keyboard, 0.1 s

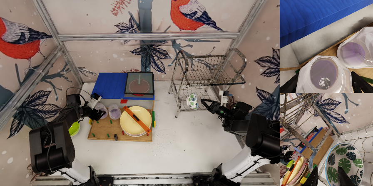R 389 629 460, -69 6 73, 58 63 50, 31. L -272 697 442, 41 71 58, 83 -2 -56, 83. Camera 797, -1 77 64, 100 1 0

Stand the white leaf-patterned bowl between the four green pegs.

R> x1 L> a2 r10 s4
